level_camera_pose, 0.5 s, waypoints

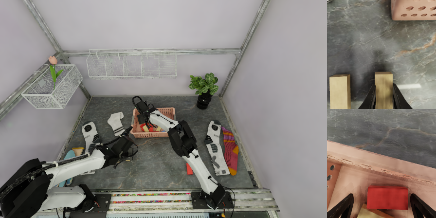R -120 763 542, -13 84 53, 97 -1 25, 85. L -213 763 287, 8 90 43, 100 -7 -2, 24. Camera 790, 0 77 64, 100 0 0
R470691385487584553597499525085 L447691322508590543600493498024

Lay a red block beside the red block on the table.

R471693386488584553597499523084 L445693321505591542600494500000
